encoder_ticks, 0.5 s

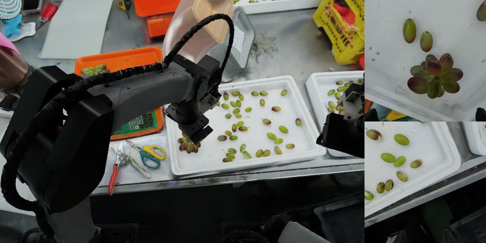R joints -36 78 58 -62 -3 -15, 207 -352 191, 15 -5 -99, -35 -94 -1, 34. L joints -39 117 83 -56 1 10, 289 -25 102, -2 0 -100, -75 -66 1, 92. Camera 50 -29 654, 43 3 -90, -1 -100 -4
1639,2930,2707,1346,2017,1874,34,1606,3383,2989,1406,2055,2163,92

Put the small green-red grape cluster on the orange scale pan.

1639,2930,2707,1346,2017,1874,34,1597,3392,2972,1434,2049,2156,93
